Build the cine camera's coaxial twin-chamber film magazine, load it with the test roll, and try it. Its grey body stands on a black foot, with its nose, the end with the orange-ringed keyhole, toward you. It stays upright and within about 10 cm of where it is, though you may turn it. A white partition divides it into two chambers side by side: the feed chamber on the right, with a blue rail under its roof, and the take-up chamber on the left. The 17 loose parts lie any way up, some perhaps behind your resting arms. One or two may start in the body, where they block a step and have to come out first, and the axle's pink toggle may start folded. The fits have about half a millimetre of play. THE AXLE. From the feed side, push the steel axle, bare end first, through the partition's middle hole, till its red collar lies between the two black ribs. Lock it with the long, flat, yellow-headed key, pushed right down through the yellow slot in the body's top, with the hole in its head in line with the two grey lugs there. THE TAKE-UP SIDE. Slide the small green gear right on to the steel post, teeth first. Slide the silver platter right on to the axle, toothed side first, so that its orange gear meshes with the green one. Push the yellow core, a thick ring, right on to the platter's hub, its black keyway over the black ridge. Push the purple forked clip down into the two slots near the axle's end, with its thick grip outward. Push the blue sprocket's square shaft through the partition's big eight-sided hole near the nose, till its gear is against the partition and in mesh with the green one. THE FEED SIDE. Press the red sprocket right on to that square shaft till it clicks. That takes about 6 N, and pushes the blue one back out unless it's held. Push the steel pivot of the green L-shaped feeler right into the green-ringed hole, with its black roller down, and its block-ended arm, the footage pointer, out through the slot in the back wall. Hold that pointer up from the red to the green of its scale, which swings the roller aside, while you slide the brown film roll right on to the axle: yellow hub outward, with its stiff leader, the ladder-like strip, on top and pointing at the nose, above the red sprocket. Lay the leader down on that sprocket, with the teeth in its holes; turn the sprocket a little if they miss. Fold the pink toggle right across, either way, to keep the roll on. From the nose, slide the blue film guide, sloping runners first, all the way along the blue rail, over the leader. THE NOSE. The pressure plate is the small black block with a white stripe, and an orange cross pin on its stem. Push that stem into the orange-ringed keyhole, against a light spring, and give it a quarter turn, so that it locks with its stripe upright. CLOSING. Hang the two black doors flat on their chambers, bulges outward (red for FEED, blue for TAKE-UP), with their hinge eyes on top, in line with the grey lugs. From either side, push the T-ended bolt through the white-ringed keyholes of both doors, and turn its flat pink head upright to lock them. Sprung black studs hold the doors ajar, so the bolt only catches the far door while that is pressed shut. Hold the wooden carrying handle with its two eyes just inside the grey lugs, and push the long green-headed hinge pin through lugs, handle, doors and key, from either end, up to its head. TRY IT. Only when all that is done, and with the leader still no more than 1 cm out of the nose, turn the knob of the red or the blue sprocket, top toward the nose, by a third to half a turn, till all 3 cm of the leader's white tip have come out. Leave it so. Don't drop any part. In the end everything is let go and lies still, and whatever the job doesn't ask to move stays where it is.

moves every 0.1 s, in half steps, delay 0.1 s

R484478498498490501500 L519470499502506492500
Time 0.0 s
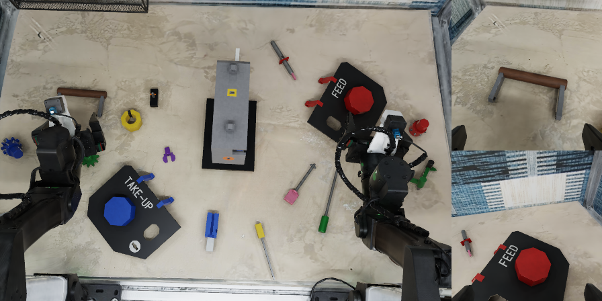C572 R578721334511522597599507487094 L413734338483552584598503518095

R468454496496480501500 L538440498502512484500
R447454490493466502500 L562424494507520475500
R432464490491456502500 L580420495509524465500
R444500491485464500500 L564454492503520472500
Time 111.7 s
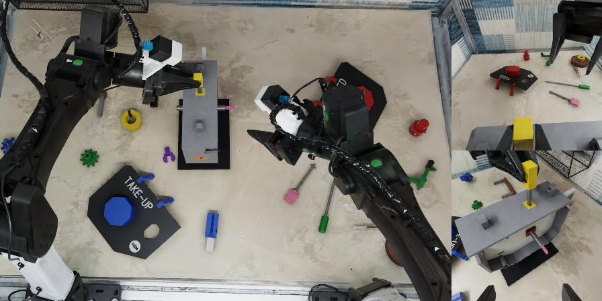C572 R515691322428551547553497585057 L486686339596528499498503400015

L502506501493500502500
L502506501
L502506501
L502506501
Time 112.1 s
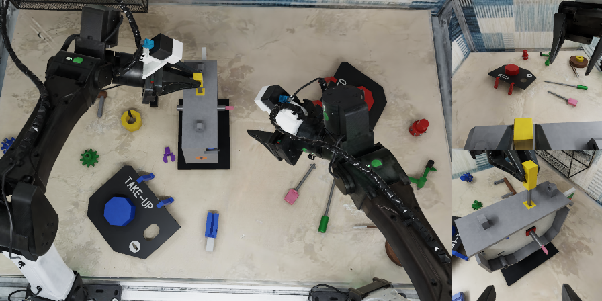C572 R515691322428551547553497585057 L486686339596528499498501400015

L502506501
L502506501
L502506501
L502506501
L502506501
L502504501
hold
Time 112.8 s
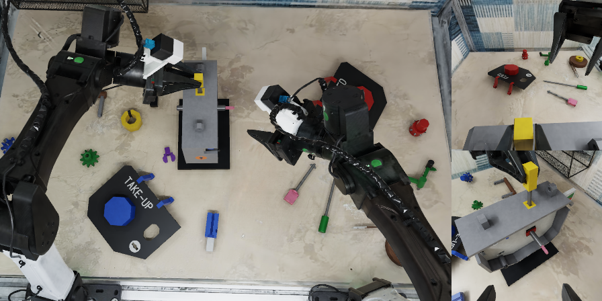C572 R515691322428551547553497585057 L487687339596528498498501400015

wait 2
L500510500
L500518500
L500524500
L498528499
L498530499
L498532499
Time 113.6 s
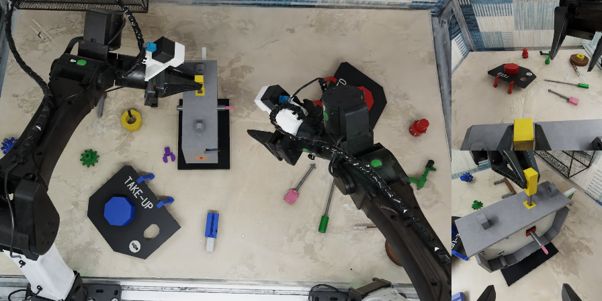C572 R515691322428551547553497585057 L487689339596528499498502400015

L498532499
L498530499
L496528499
L496524499
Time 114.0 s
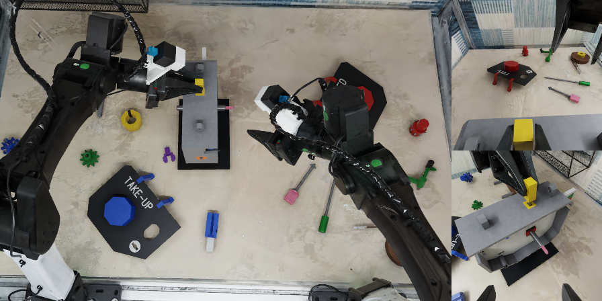C572 R515691322428551547553497585057 L487693339596529499498501400015

L496522499
L497518497
L497514497
L497508497
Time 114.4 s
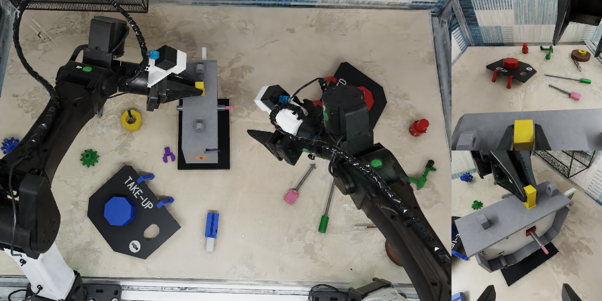C572 R515691322428551547553497585057 L487696339596529499498501400014

L497506497
L497506497
L497506497
L497504497
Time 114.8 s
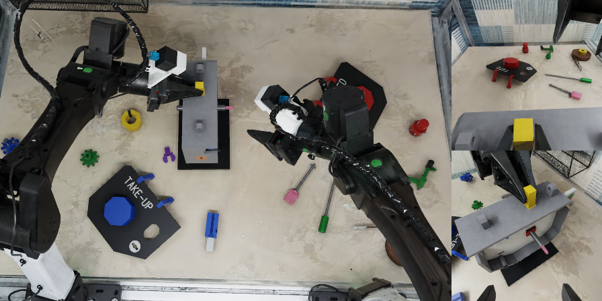C572 R515691322428551547553497585057 L487696339596529499498502400014

L497502497
hold
hold
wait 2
L499500498498502499526
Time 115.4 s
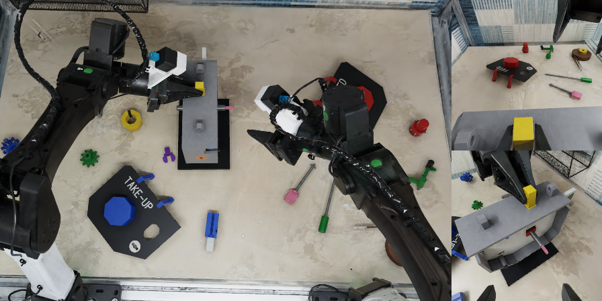C572 R515691322428551547553497585057 L487696339596529499498502400014

L499500498498502499526
L501494504502500499514
L502492509507500498500
L502492509507500498500
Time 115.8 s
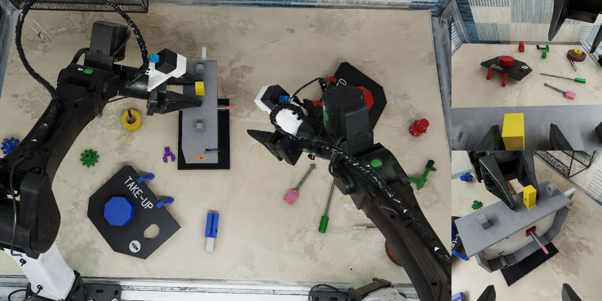C572 R515691322428551547553497585057 L487697337596529497497497400040

L501492511509500498500
L502492509507500498500
L502492509507500498500
L490490508
L477486508
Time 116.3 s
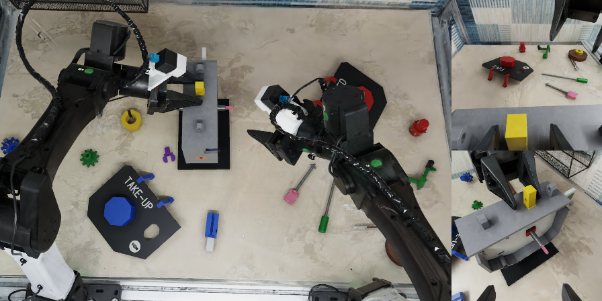C572 R515691322428551547553497585057 L487697338596528497497499400040

L478486506
L472486503
L476490498
L476492496
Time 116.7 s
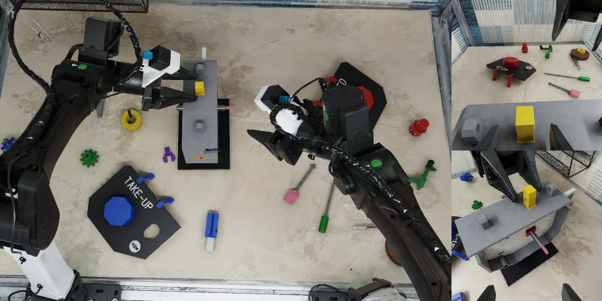C572 R515691322428551547553497585057 L484696339596528498498501400040

L476492496
L476492496
L476490496
L478490496
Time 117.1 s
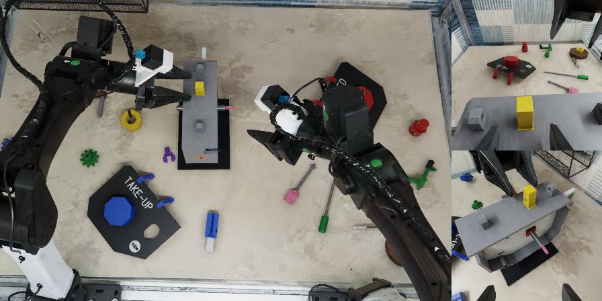C572 R515691322428551547553497585057 L481695339596528498498502400040

L485492496
L491494494
L495496495
L495496497
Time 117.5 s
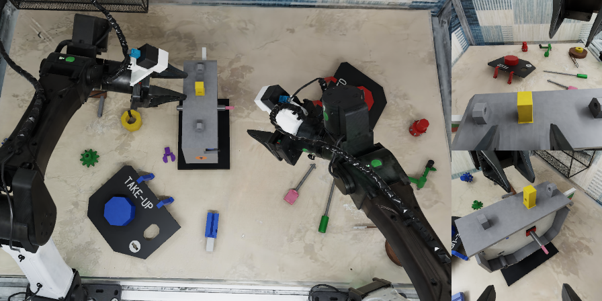C572 R515691322428551547553497585057 L479695339596528498497501400040

L497496497
L496496499
hold
hold
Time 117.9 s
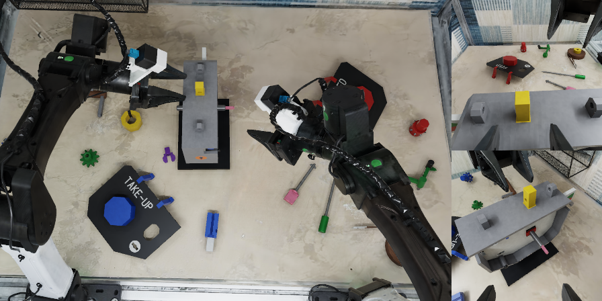C572 R515691322428551547553497585057 L479694339596528497497500400040

hold
hold
L490492497493488511500
L479486494484478521500
L467490491480470530500
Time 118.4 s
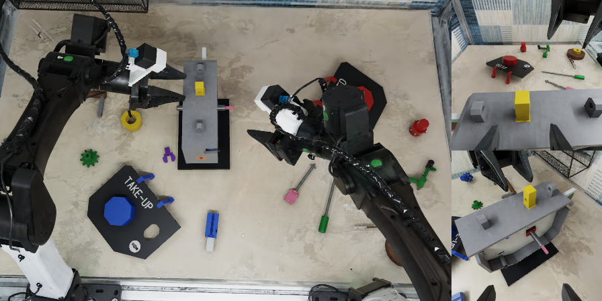C572 R515691322428551547553497585057 L478695339595530498499497400040

L459492485476464535500
L453508481476460537500
L452528479471456538500
L447542480469454537500
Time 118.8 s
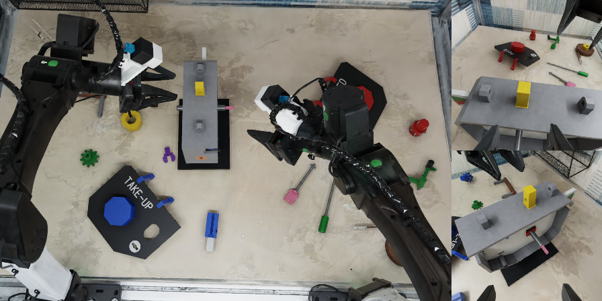C572 R515691322428551547553497585057 L473692337590543509515489402040

L444544483472452536500
L440544484474452535500
L438544483476450535500
L436544485479448534500
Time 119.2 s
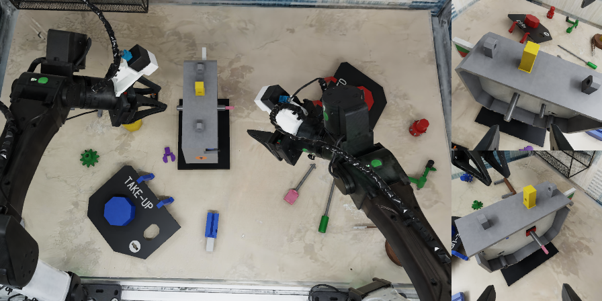C572 R515691322428551547553497585057 L466698333580558519537479409040

L432544484481448532500
L429544485483446531500
L427542487487446532500
L425540486490444530500
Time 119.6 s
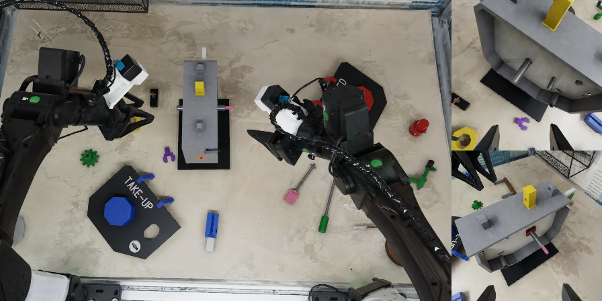C572 R515691322428551547553497585057 L458705329566570527558475422040

L423538486490444528500
L421540485493442527500
L419540485495442528500
L418540482497440528500
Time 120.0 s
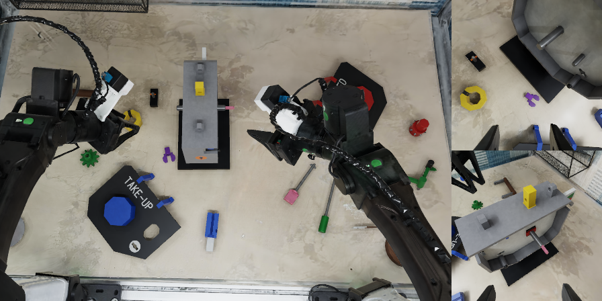C572 R515691322428551547553497585057 L449711324550580534577478440040

L415538484499440527500
L415538484501438527500
L413538483502438525500
L412542481503438526500
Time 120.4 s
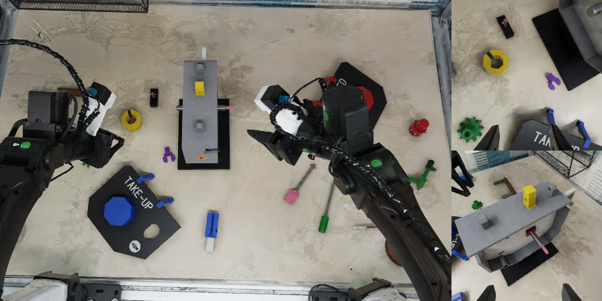C572 R515691322428551547553497585057 L439718319532586540591484462040

L410542480506438524500
L413548479508440525500
L420548483510444523500
L430542490511452520500
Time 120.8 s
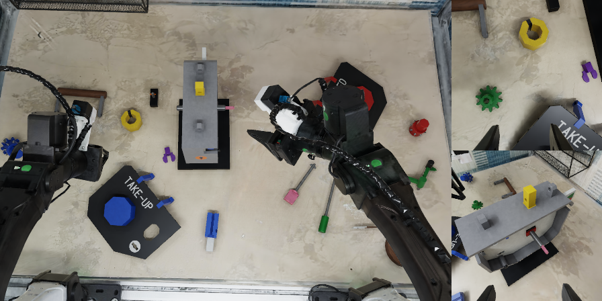C572 R515691322428551547553497585057 L429727313513589543599493485040

L443536503512460516500
L453528514515468514500
L460524518515474512500
L464522517513478512500
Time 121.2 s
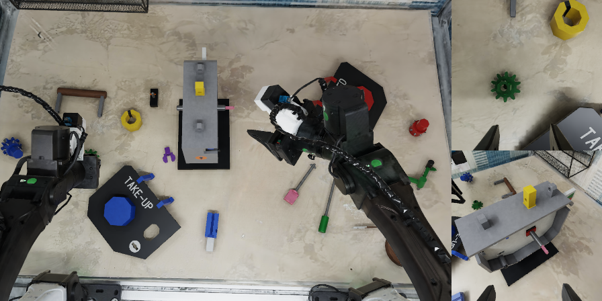C572 R515691322428551547553497585057 L424733312504589546600496498040

L467522514510482511500
L472518513510484511500
L473518509508484510500
L473518507508484510500
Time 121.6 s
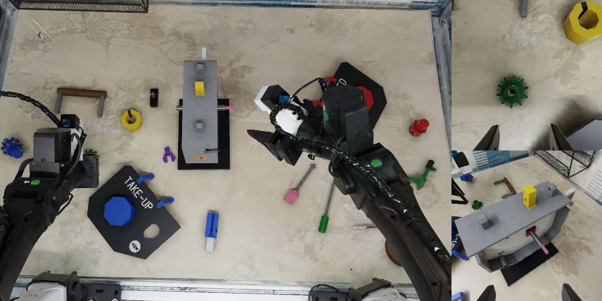C572 R515691322428551547553497585057 L423736314502588547600498501040

L473520507508484510500
L474516505508486510500
L476510506508488510500
L478504504508488510500
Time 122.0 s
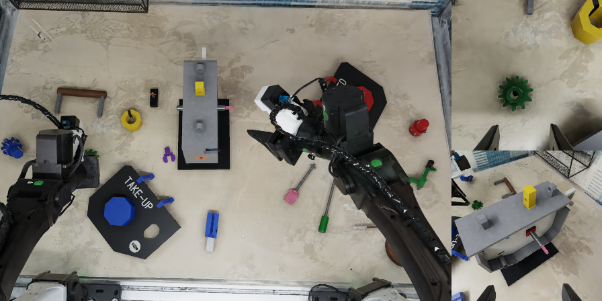C572 R515691322428551547553497585057 L422739314500588547600498504040

L479502503506488508500
L479504501504490507500
L481504501504490509500
L484502500504492507500
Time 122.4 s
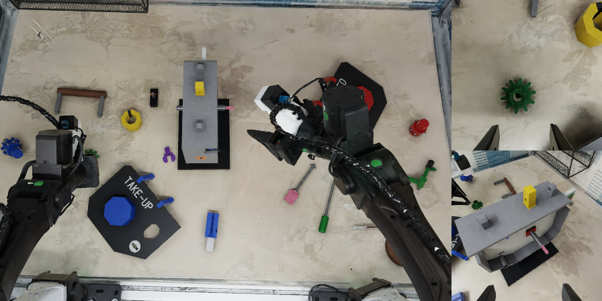C572 R515691322428551547553497585057 L421739314498588548600500506040

L489500501505494505500
L495498503
L499494504
L501494502
